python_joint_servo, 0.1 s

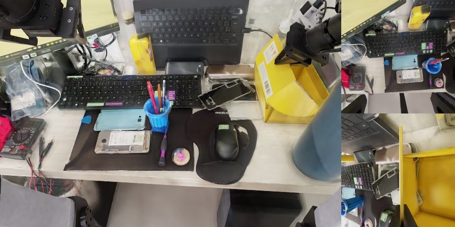R joints -12 103 87 -53 -29 -2, 417 -209 152, 40 43 -81, 2 -89 -46, 4. L joints 12 77 100 -84 7 10, 278 252 303, 47 -1 -88, 0 -100 2, 92. Camera -80 1 530, 64 10 -77, 9 -99 -5
right.servo_j([-0.205, 1.789, 1.516, -0.932, -0.512, -0.032])
right.gripper.move(0.004)
left.servo_j([0.213, 1.345, 1.739, -1.472, 0.124, 0.176])
left.gripper.move(0.092)

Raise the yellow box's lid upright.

right.servo_j([-0.167, 1.772, 1.544, -0.955, -0.433, -0.017])
right.gripper.move(0.000)
